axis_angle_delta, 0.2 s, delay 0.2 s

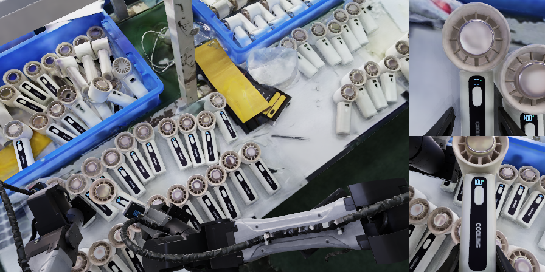R 262 86 122, 70 34 -63, 45 -89 1, 39. L 405 255 34, 48 11 -87, 22 -98 0, 53. Camera 150 1 761, 30 -20 -93, -56 -83 -1

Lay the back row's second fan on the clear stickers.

right position: 0.0 0.0 0.0; rotation: 0.80 -0.60 -0.04 0.1; gripper: 2.4
left position: -0.4 0.3 -1.3; rotation: 0.26 0.94 0.23 1.0; gripper: 5.3
